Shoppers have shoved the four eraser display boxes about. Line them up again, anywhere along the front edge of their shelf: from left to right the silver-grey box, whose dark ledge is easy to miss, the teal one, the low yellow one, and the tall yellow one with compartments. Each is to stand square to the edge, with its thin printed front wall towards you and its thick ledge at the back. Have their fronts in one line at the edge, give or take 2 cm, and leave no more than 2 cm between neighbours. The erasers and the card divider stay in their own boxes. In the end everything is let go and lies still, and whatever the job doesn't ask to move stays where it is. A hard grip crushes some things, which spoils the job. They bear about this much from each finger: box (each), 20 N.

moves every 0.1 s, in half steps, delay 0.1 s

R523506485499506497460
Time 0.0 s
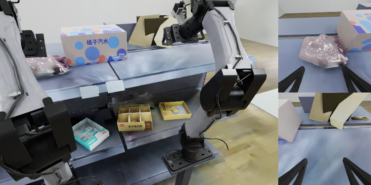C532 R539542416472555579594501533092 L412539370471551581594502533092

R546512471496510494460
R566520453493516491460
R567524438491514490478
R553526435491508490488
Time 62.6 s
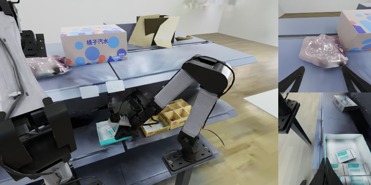C532 R476635367425564481467489594003 L412539370471552581594502533092

R512522479480496496500
R514522480480496496500
R515522478481496495500
R515522478481496495500
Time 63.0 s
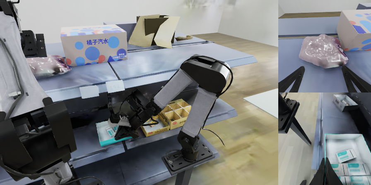C532 R476636367425564481467489594003 L412539370471552581594502533092

R512518475482496497500
R508508480486496499500
R503500486489496500500
R502500490494498500500
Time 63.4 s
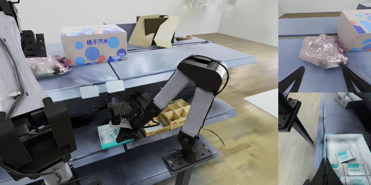C532 R477638365426564477466495594003 L412539370471552581594502533092

R502502494
R501502496
R501502496
R501502496
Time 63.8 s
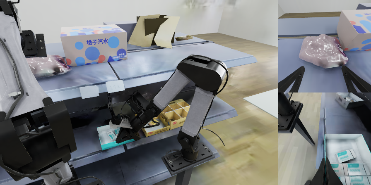C532 R477638364426563475466497594003 L412539370471552581594502533092

R501502498
R503502499
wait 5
R503502499498500499529
R503502499498500499529
R503502499498500499517
hold
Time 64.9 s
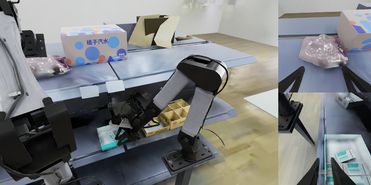C532 R477638364426563475466497594031 L412539370471552581594502533092

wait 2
R501484498503500503500
R500466500507500509500
R500442500511500515500
R500426500516500519500
R500434500514504518500
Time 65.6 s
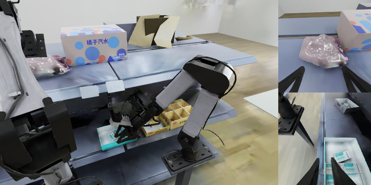C532 R477633364423559477466492594031 L412539370471552581594502533092

R502450501511510515500
R502476507505520508500
R496486511503526508500
R485488522505536508500
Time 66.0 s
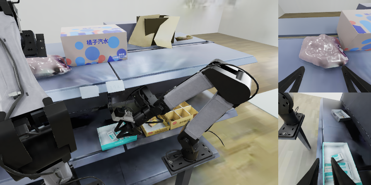C532 R478626363418554482470486594031 L412539370471552581594502533092

R474484533506546511500
R464476542506552511500
R461472549506558513500
R457468554504562512500
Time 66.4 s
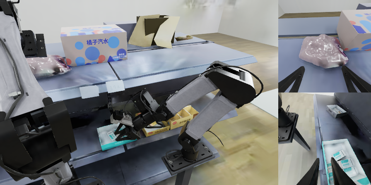C532 R476628363417556493484488598031 L412539370471552581594502533092

R461472556503566510500
R461474556500566506500
R458466559501568509500
R451454560502568511500
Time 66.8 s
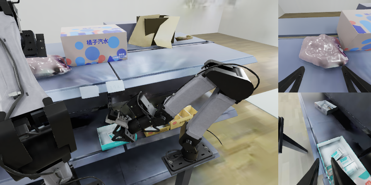C532 R473630365420559511507491599031 L412539370471552581594502533092

R449452559504570512500
R454454557504570512500
R459460555503570510500
R467468552502570507500
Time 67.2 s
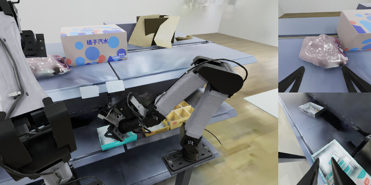C532 R466627369425559530532492595031 L412539370471552581594502533092

R472472549502568505500
R476476546502568505500
R481480544505568504500
R481484542505570504500
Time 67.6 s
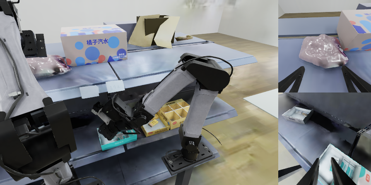C532 R459625372435560547555494583031 L412539370471552581594502533092

R485486539507570505500
R488490541509570504500
R494494538511568504500
R499502536512564502500
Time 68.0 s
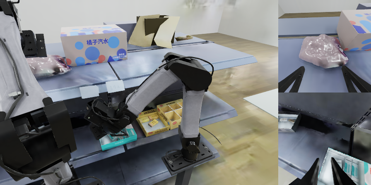C532 R454626375451561562576496565031 L412539370471552581594502533092

R504506534514560503500
R509508531516550502500
R515506527516542502500
R517498524517532500500
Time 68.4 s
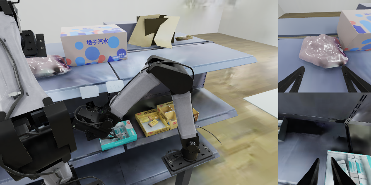C532 R452629378466562571589497545031 L412539370471552581594502533092

R512492518517522500500
R509492514517516500500
R506496513517512500500
R504500512518510498500
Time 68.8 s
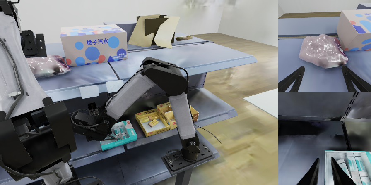C532 R453632379472561574593498537031 L412539370471552581594502533092

R504500512518510498500
R502494511517508500500
R502488511517508500500
R500484511517506500500
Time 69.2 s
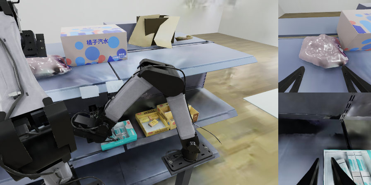C532 R453634379474561574593496536031 L412539370471552581594502533092

R500484511517506500500
R500484511517506500500
R500484511517506500500
R500484511514506501500
R498484510512506502500
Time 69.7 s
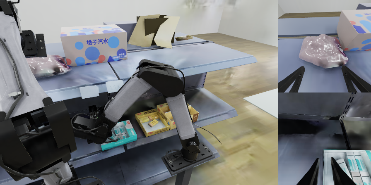C532 R454634380475560576594495535031 L412539370471552581594502533092

R499484508507504503500
R500490506
R501496503
hold
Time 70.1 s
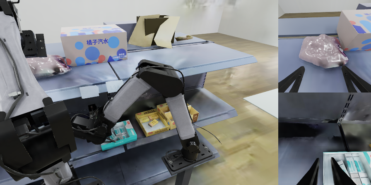C532 R453632381476556579594494533031 L412539370471552581594502533092

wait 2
R493506497
R483510493499500502500
R486520492
R492528493
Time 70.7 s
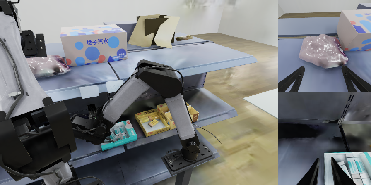C532 R452632381476556579594495533031 L412539370471552581594502533092

R500524496
R501520498
R503522499
R507526498
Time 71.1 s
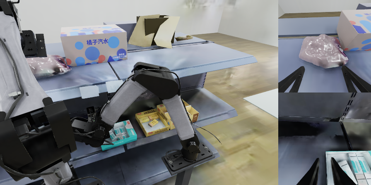C532 R451635380476556579594495533031 L412539370471552581594502533092

R511526498
R513528499501498498500
R511526498
R509524499
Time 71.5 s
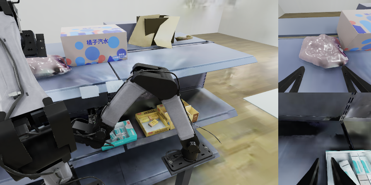C532 R452637380475556579594496533031 L412539370471552581594502533092

R509520499
R507516498
R509514499
R509514499
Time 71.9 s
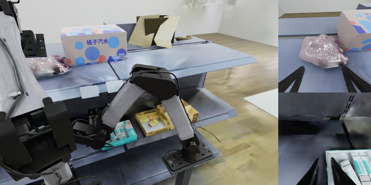C532 R452638380475555579594496533031 L412539370471552581594502533092

R509514499
R507512498
R504508500
R503504499
